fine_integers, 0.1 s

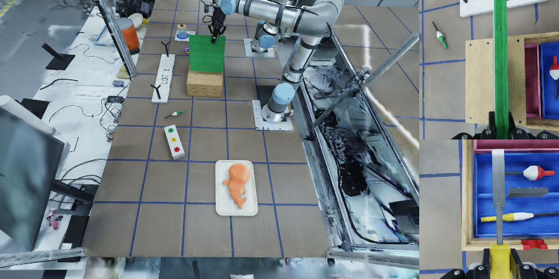R 389 -182 199, 1 28 -96, 100 -3 1, 22. L 419 66 342, 22 27 -94, -3 -96 -29, 13. Camera 455 1131 1014, -2 -48 -87, -100 -1 3
38883,-18240,19927,-21031,-20458,-3066,2186,41868,6591,34216,-28387,884,-3079,1318

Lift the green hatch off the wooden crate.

36584,-17524,19245,-21377,-20800,-2457,33,41988,8984,34242,-28412,881,-3091,0
